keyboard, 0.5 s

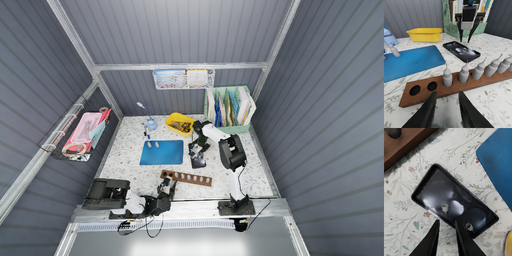R 44 833 464, -11 98 -14, -75 1 66, 27. L -128 842 271, 36 30 88, 92 2 -39, 41. Camera 892, -1 77 63, 100 1 0

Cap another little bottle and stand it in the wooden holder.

L> a7 r71 w70 k3 q2 l4
